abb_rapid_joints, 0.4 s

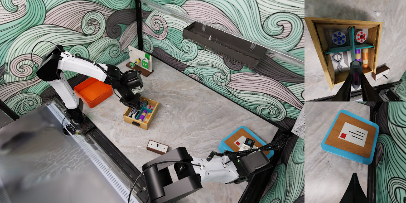R joints -30 84 48 -20 -14 -35, 332 -454 111, 61 -8 -79, 10 -98 17, 0. L joints -37 87 56 -39 6 -57, 246 87 97, 21 -29 -93, 27 -90 34, 22. Camera -96 -360 821, 46 44 -77, 69 -72 0
T_ROB_R: MoveAbsJ [-30.3,83.9,48.4,-19.6,-14.1,-35.4], vmax, fine, tool0;
T_ROB_R: g_MoveTo 0.0;
T_ROB_L: MoveAbsJ [-37.4,86.7,55.8,-39.3,5.8,-57.5], vmax, fine, tool0;
T_ROB_L: g_MoveTo 21.9;

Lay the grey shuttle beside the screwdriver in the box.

T_ROB_R: MoveAbsJ [-29.3,92.2,53.6,-13.1,-11.6,-14.4], vmax, fine, tool0;
T_ROB_L: MoveAbsJ [-37.0,88.2,52.7,-37.5,3.7,-59.0], vmax, fine, tool0;
T_ROB_L: g_MoveTo 11.2;
